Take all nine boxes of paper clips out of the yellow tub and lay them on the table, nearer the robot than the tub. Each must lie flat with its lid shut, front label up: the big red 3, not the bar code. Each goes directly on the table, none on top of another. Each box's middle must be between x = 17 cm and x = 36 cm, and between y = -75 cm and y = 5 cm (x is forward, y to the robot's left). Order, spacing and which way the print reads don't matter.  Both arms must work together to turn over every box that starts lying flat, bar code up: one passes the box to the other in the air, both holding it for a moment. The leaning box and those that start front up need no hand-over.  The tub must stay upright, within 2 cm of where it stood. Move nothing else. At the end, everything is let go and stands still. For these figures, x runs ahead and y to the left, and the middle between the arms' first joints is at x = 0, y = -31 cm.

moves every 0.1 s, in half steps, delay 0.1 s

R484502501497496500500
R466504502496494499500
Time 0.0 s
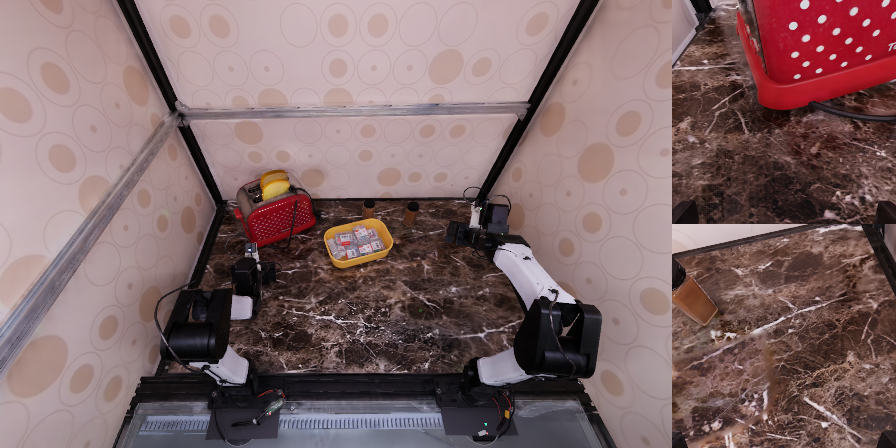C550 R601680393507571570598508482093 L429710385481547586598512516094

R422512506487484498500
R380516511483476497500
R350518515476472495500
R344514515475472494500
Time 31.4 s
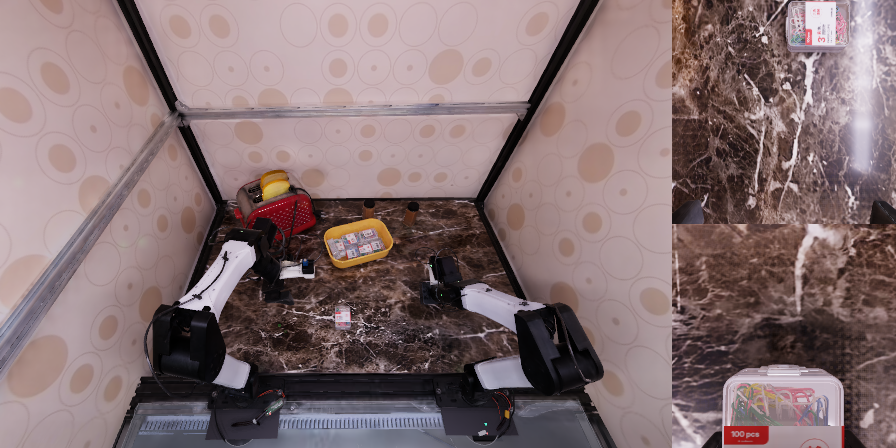C550 R576721359500590543600499502064 L470691347542591499500499400089

R499448504
R497400511
R494362514508498503500
R470344524511482506500
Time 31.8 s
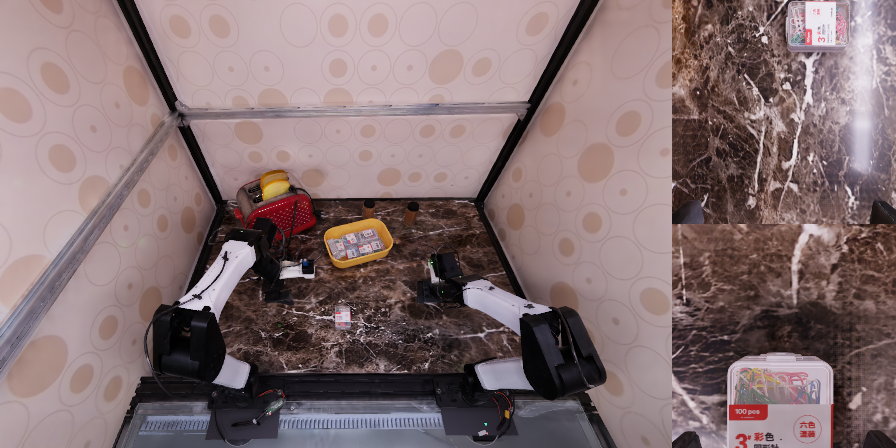C550 R576715359500591541600499502079 L470691347542591499500499400089

R447348523510466507500
R420398527508446509500
R398438530510428510500
R386472535513418510500
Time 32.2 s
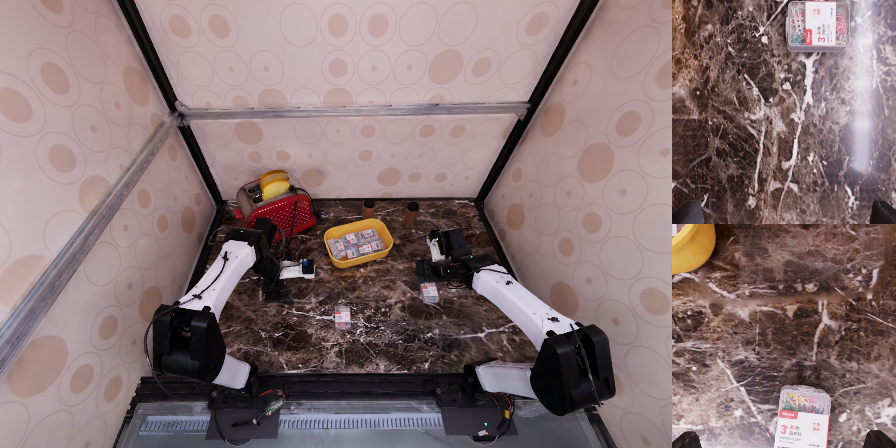C550 R569694366490587548598502517079 L470691347542591499500499400089

R380480546518412513500
R376466559529410519500
R373454567535408522500
R370448567538406525500
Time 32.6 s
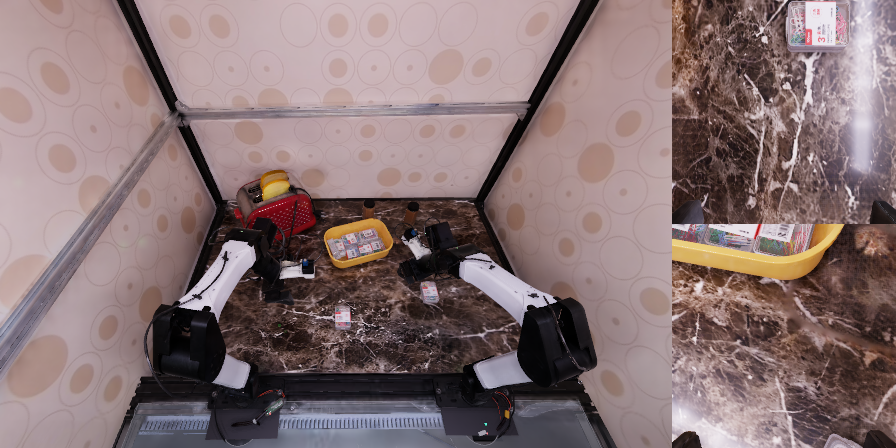C550 R555697370468586540584506554079 L470691347542591499500499400089

R367448564536404526500
R368450559536404526500
R368452553536404526500
R368454547534404526500
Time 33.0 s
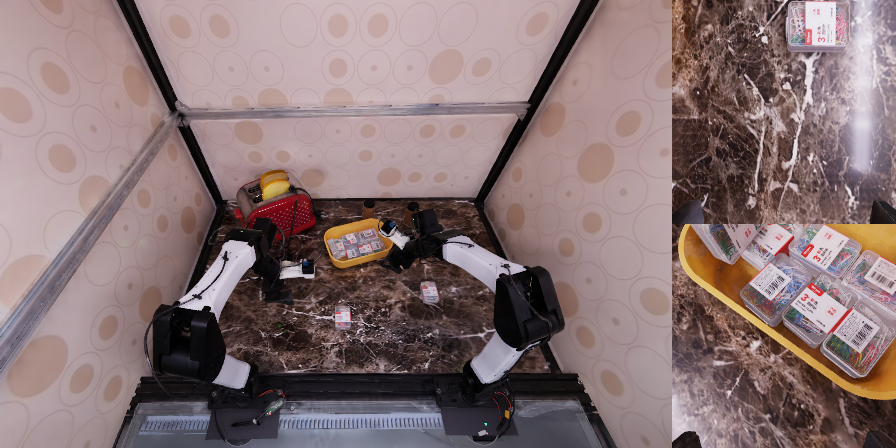C550 R539695380445578531554505584079 L470691347542591499500499400089

R371456542531404526500
R371462536529404524500
R371470528525406523500
R377486519518418519500
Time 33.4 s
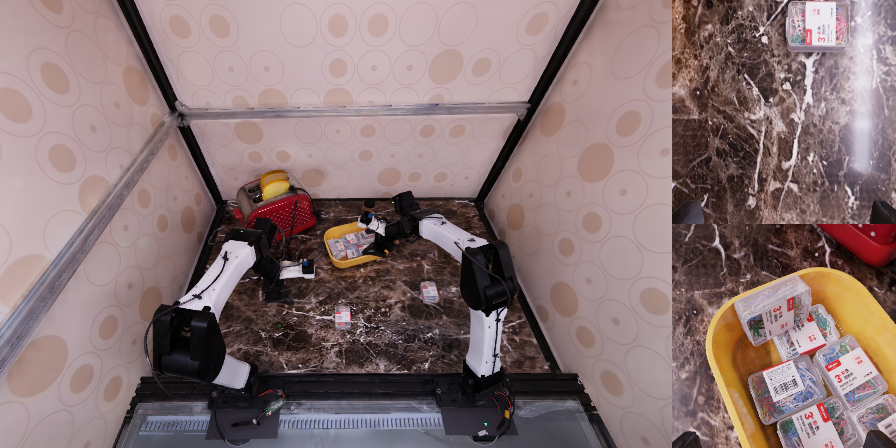C550 R521693392428568514512493599079 L470691347542591499500499400089

R382500511511430517500
R414510492501452513500
R441512482494470508500
R472500471490484504500
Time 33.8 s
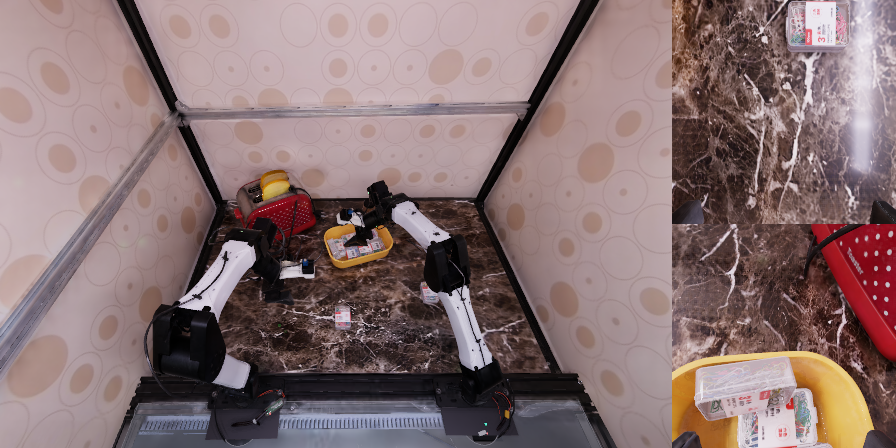C550 R505697400423563497482483597079 L470691347542591499500499400089

R483482477494490506500
R488476479496494507500
R488476481496494507500
R489476483496494507500
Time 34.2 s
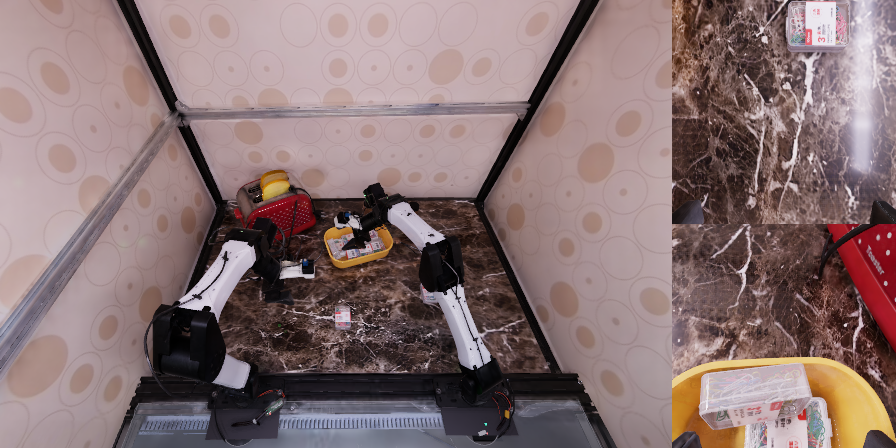C550 R504699399423564493479485597079 L470691347542591499500499400089

R489474483496494507500
R487476487497496506500
R489482491
R494490494
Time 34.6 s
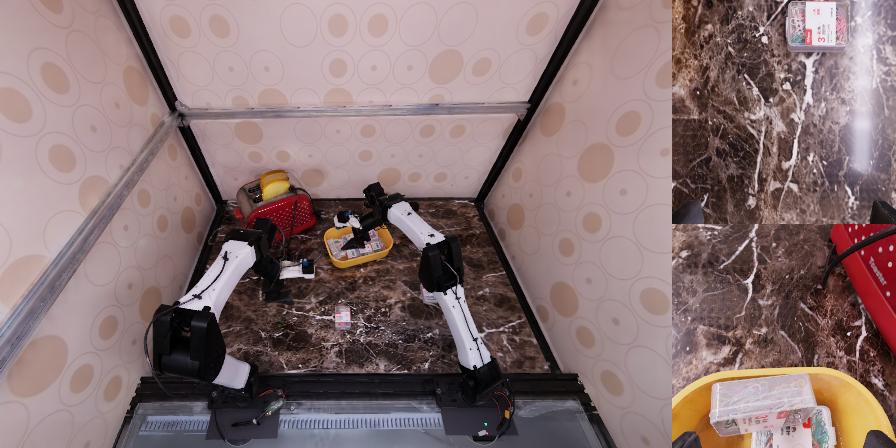C550 R503697397422562491478486597079 L470691347542591499500499400089

R499494499
R501496501
R503496503
R501496504
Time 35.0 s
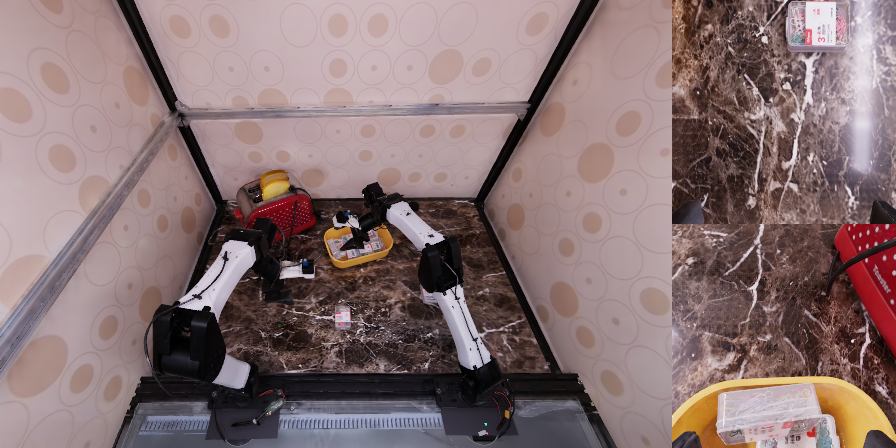C550 R502696396422561490477487596079 L470691347542591499500499400089

R503496503
R503498503
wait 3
R500506500
R496512499499498499500
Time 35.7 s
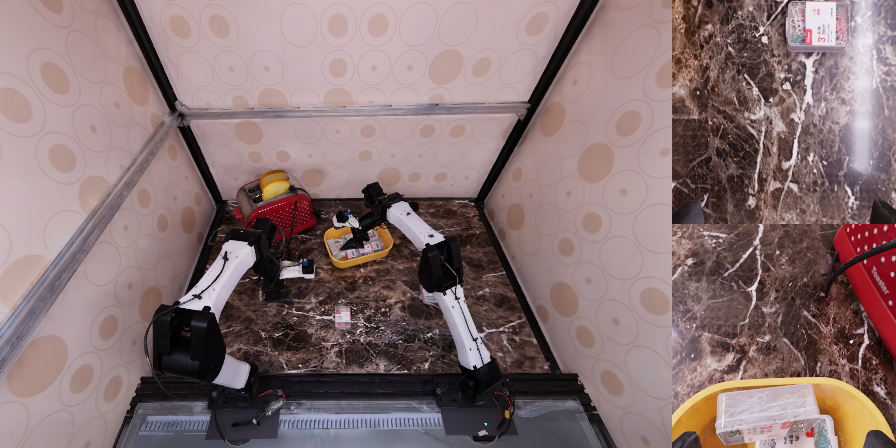C550 R502696396421561490477486596079 L470691347542591499500499400089

R489526494497496497500
R483534491496496496500
R483542491496494496500
R482554490494494494500
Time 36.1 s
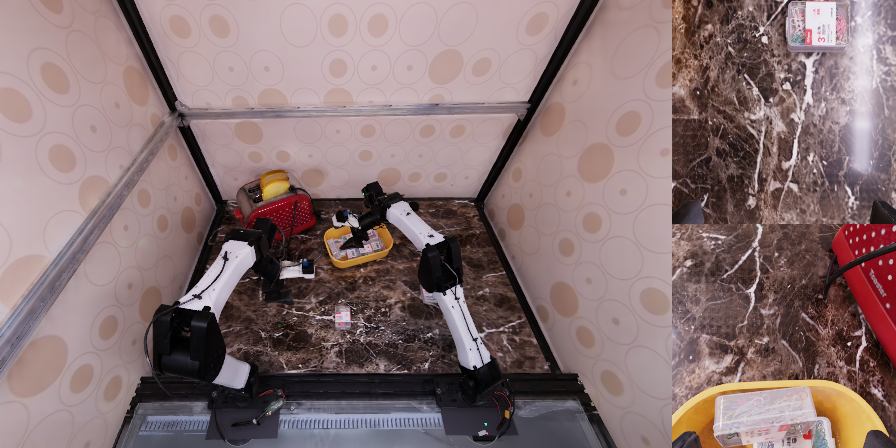C550 R501696396421561490477486596079 L470691347542591499500499400089

R483554491494496494500
R487548493496498496500
R490542496
R490548496
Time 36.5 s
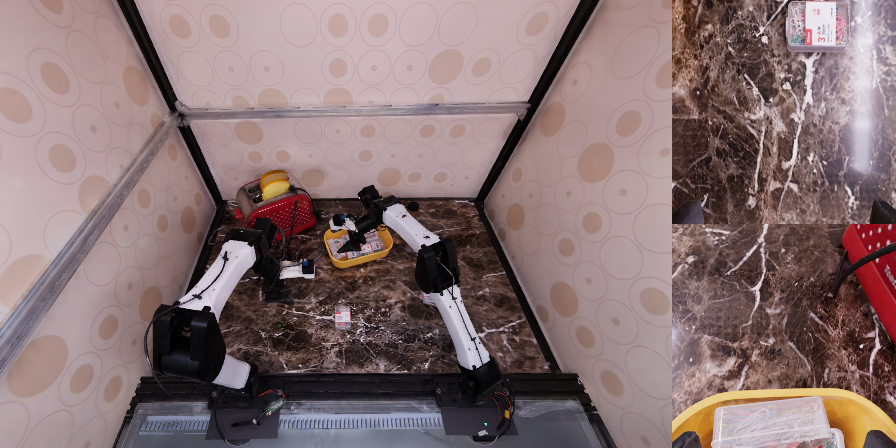C550 R499700395422561488475487596079 L470691347542591499500499400089

R490544496
R490540496
R490540496
R490542496
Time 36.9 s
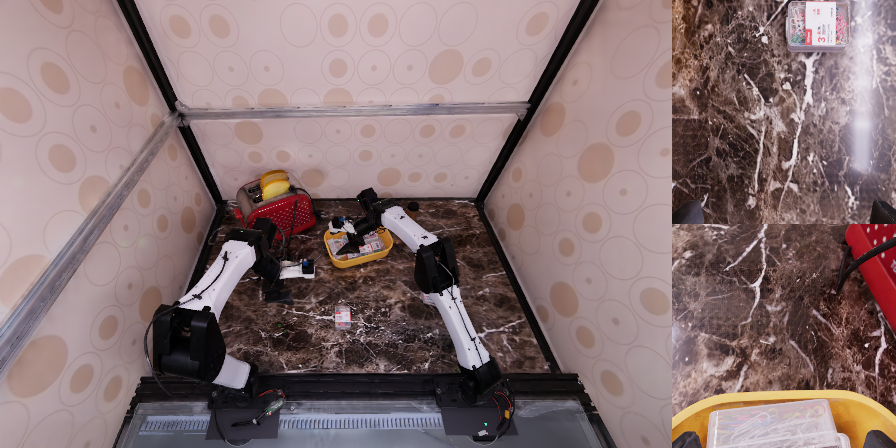C550 R498702395422561488475487596079 L470691347542591499500499400089

R492540494497498494500
R494540494496498496500
R496538496494500494500
R496538496494500494500
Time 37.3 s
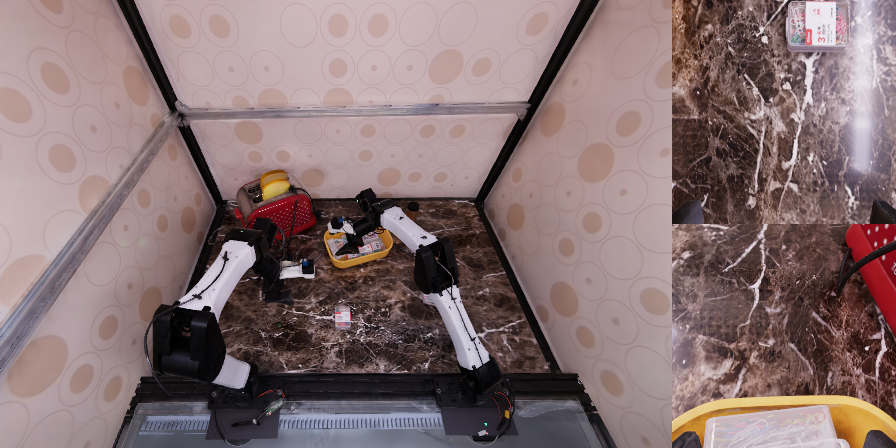C550 R498702395422561488475487596079 L470691347542591499500499400089

R496538496494500494500
R496538496496500496500
R497534497497500494500
R500522497
R503510500
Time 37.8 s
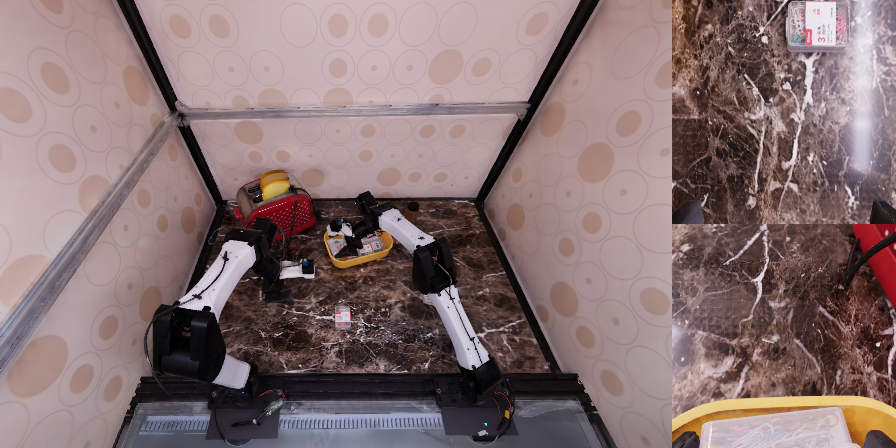C550 R497706395422562487474489596079 L470691347542591499500499400089

R503504500
hold
hold
hold
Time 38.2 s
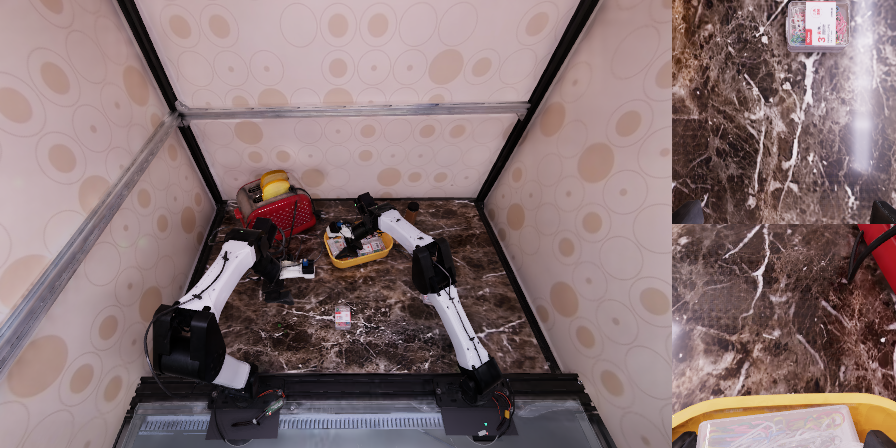C550 R497708395423563487474489596079 L470691347542591499500499400089

R501496501
R500496500
R500496500500500500460 L500500500500500500494
R500496500500500500460 L500500500500500500494
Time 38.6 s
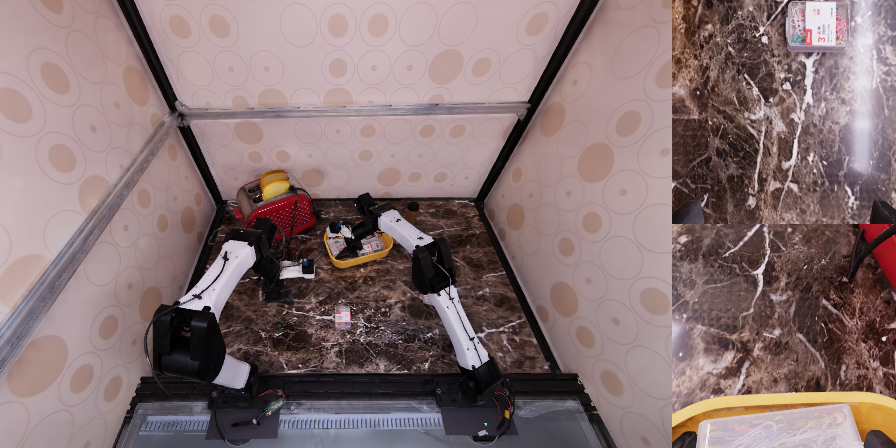C550 R497708395423563487475489596075 L470691347542591499500499400088

R500496500500500500460
R500496500500500500460
R500494500500500500460
R500496500
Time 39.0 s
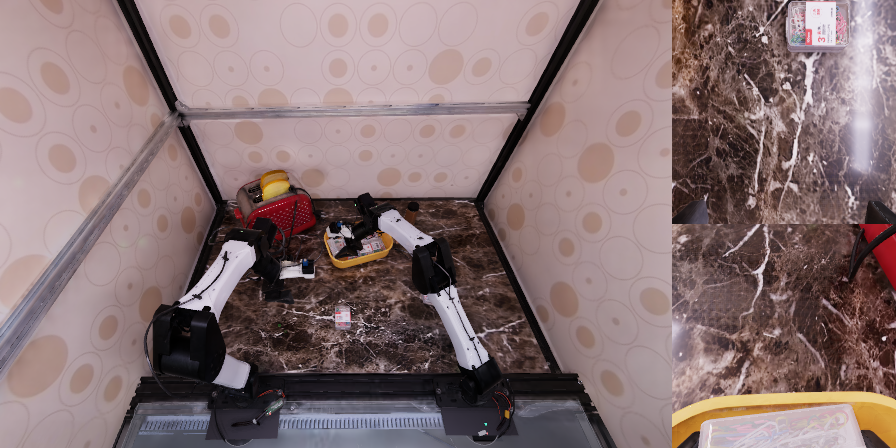C550 R497708394423563487475489596070 L470691347542591499500499400084

R500496500
R500496500
R504484501501500501490
R508472503
R514452503506500506490
R520432506507498507490
R537402501515500504490
R557372498523502500490
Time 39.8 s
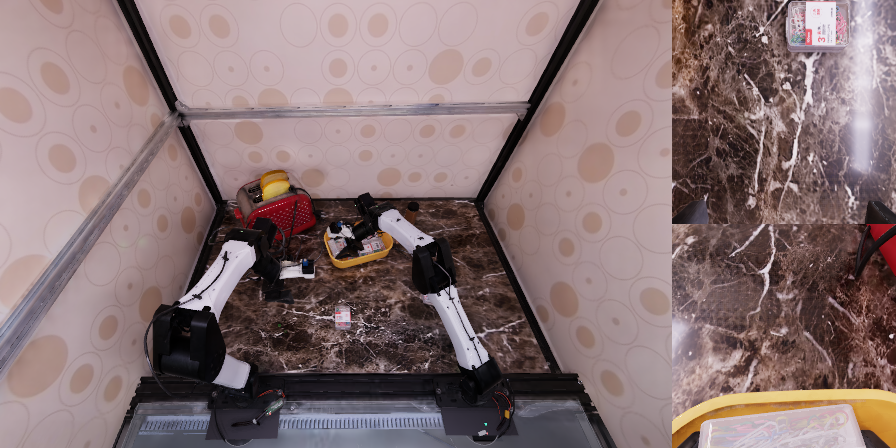C550 R498707393424564485474492596070 L470691347542591499500499400084

R585382476523508478490
R603408456522512456490
R611452437514516437490
R614486431510520427490
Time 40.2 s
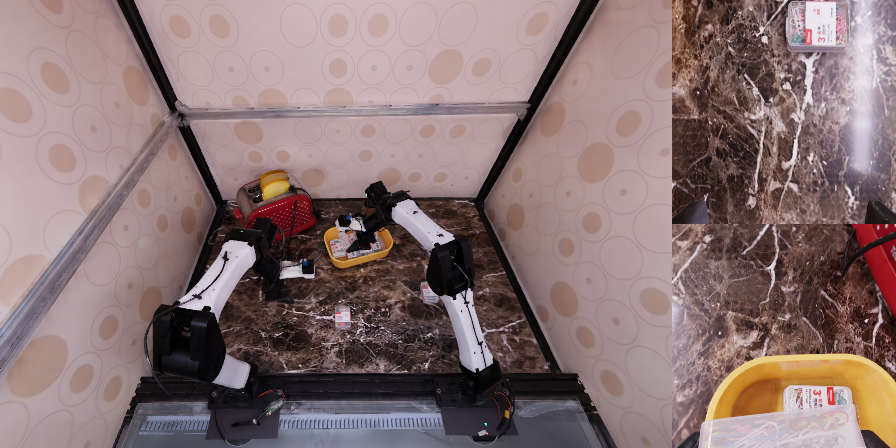C550 R509692389432573494477487596070 L470691347542591499500499400084

R616506430507522418490
R613510427504522415490
R614502428507522415490
R620498428507524415490
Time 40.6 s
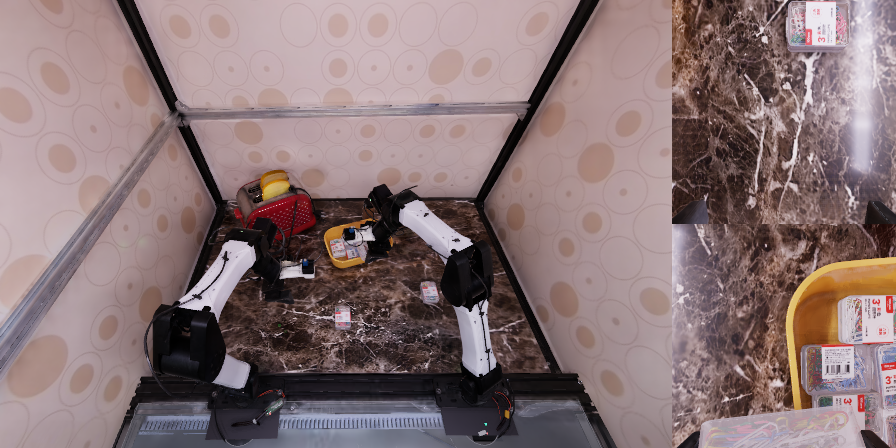C550 R524693378464593500481493598070 L470691347542591499500499400084

R627494427507526415490 L507502513501498501500
R628490428507526415490 L515502527504496504500
R630504427507526415490 L536506566510490510500
R630516427508526417490 L552508600515486516500
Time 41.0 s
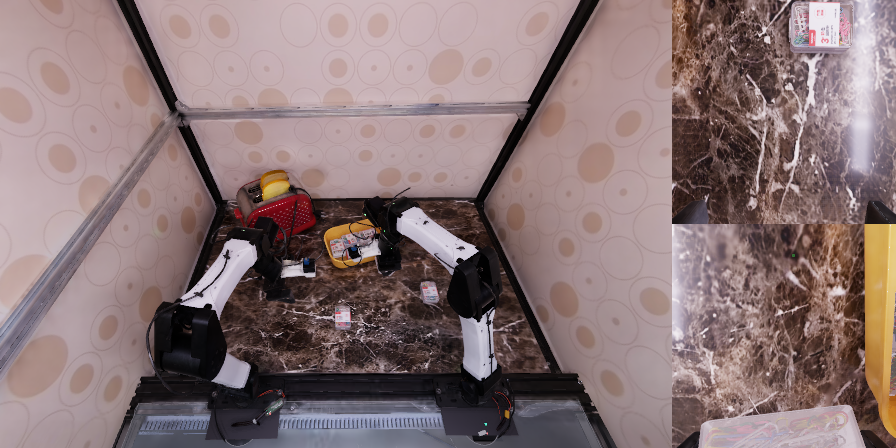C550 R538695367505600502489499599070 L471692349541591499502498400084

R608556442508520434490 L567512633521480522500
R585588462509516449490 L571514651525474523500
R553592488513510471490 L572514661528470526500
R524584507516506488490 L571512662529468527500
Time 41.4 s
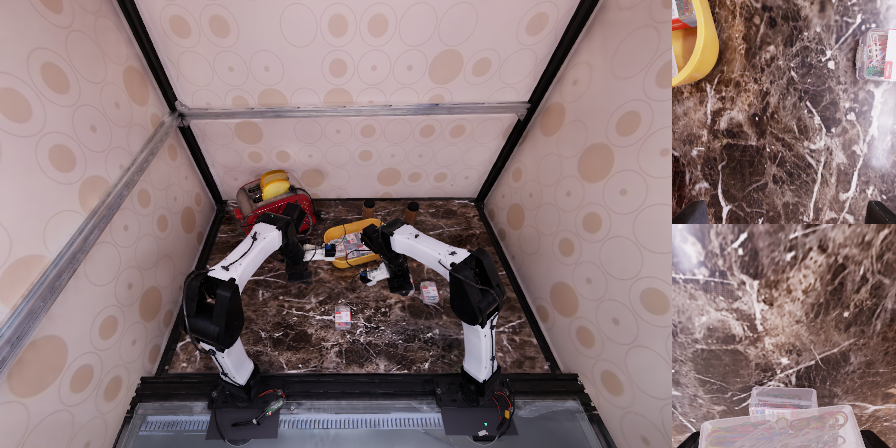C550 R553707355537593497497504600070 L483694367531595507506505400084

R504562518516502496490 L568514662529468527500
R501552516511500497490 L567518658528470526500
R504542510507500496490 L557530639524474522500
R507536504503498494490 L545542618517478520500
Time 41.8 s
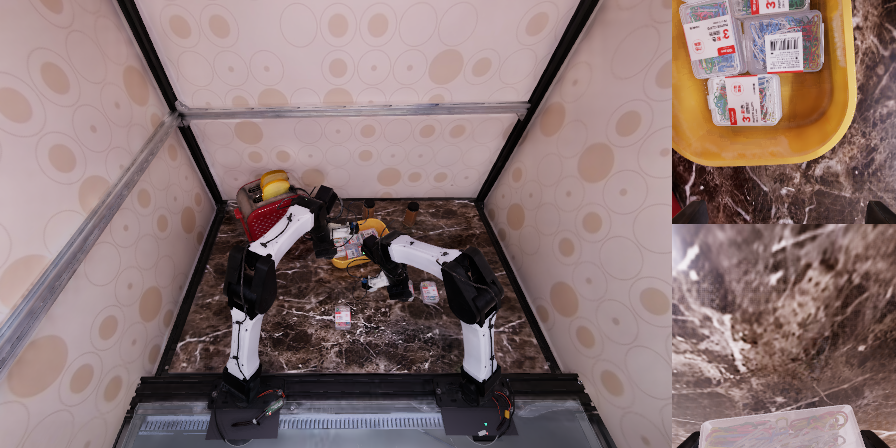C550 R554716357539592501500499600070 L497697393518596523516520403084

R507530502503498494490 L524546577507484516500
R509528497502498493490 L512540550503490511500
R510522496500498494490 L500526520500494508500
R511516495499498493490 L497510508501496504500
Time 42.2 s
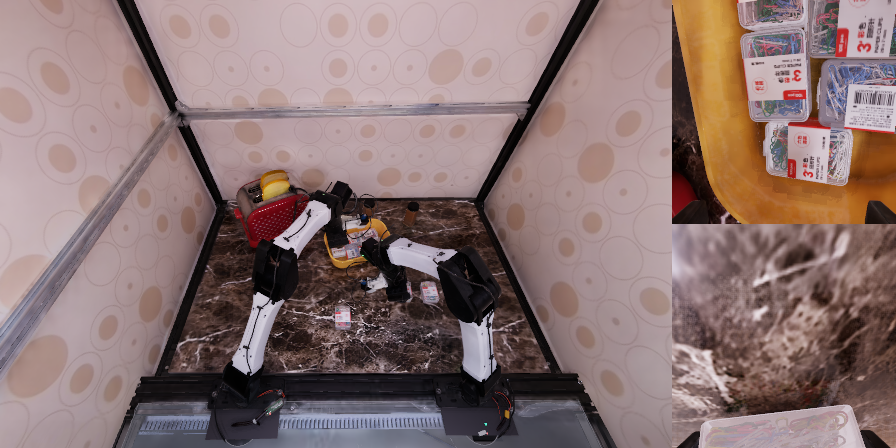C550 R553720358538592503500497600070 L502704406511595528521526406084

R511514495499498493490 L497504503
R511514495497498494490 L499502504
R511514495497500494490 L499502504
R511514495497498494490 L499502504
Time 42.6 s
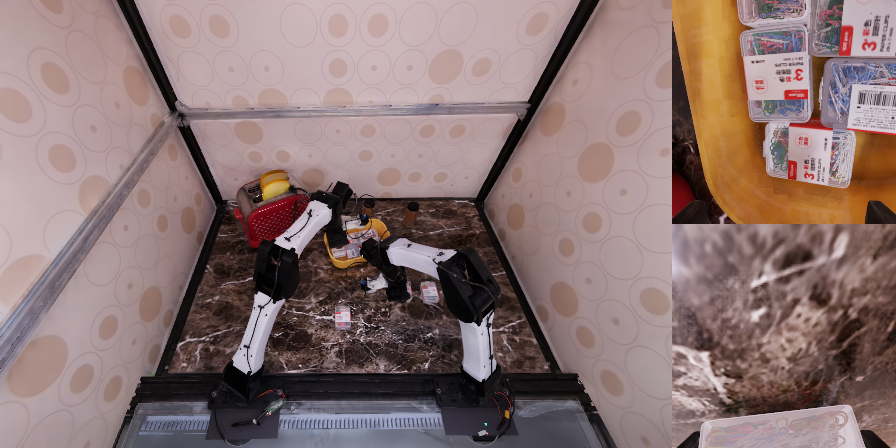C550 R554720358539592503499497600070 L502704407510595528522525406084

R510514493 L500502503
R507514493
R506510492
R504508493
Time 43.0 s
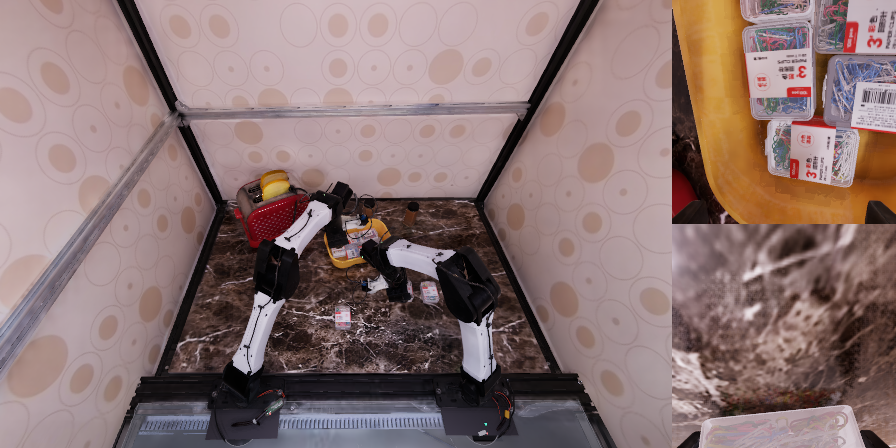C550 R555721358541591505498495600070 L501705407509595529522526406084

R502508493
R500508492
R500508492
R500508492
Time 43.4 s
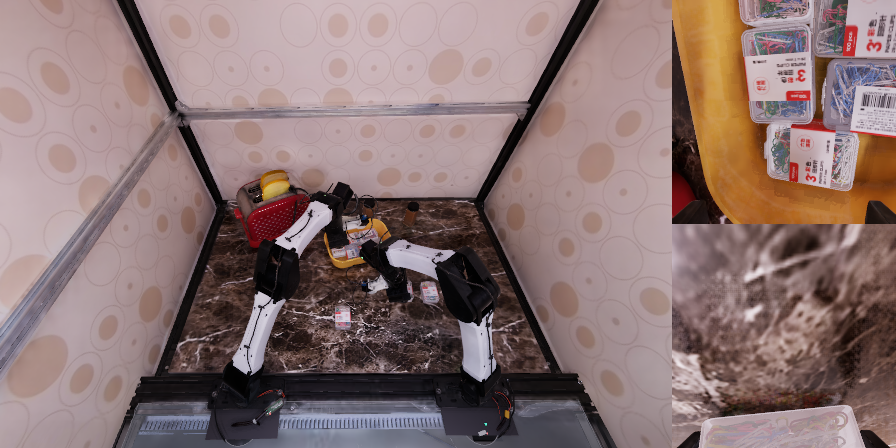C550 R555721358542591505498495600070 L502705407509595529522526406084

R500508492
R500496494496502501519 L500504500499500501500
R501482499496502501519 L500510500
R501468499496502501517 L503528500493500504500
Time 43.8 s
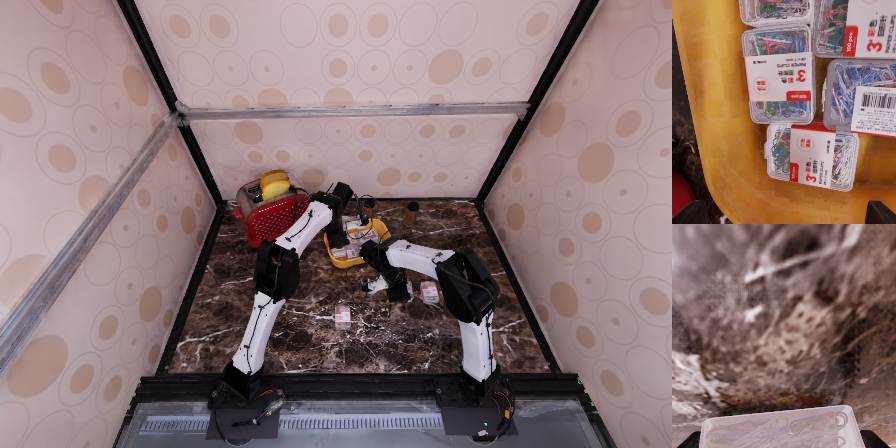C550 R555721358542591505498496600078 L502705407509595529522526406084

R500448500 L506546500490500507500
R507406510506510509500 L507564499486500508500
R515372516511518514500 L506578494481498510500
R532354530521536527500 L502568493483498508500
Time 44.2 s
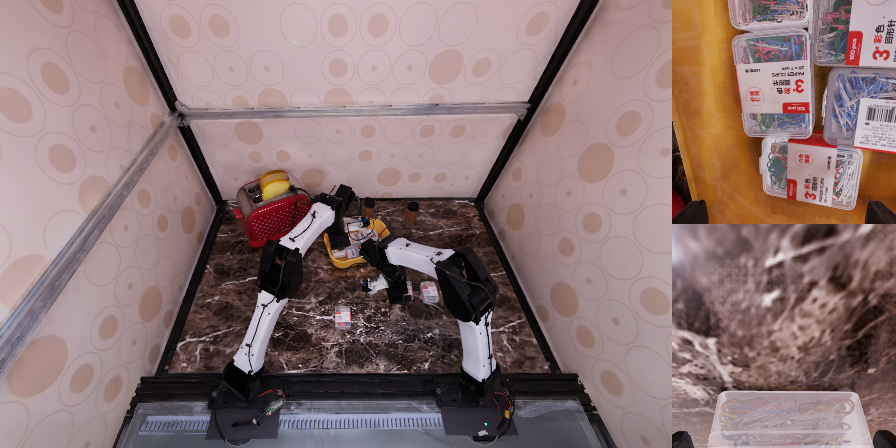C550 R555718357542591501500499600087 L503710408508596526521524405084

R543350542531550537500 L499552493487498507500
R537378561536562543500 L496538493493500504500
R524406577539566546500 L496534496
R500436598539566549500 L497536497
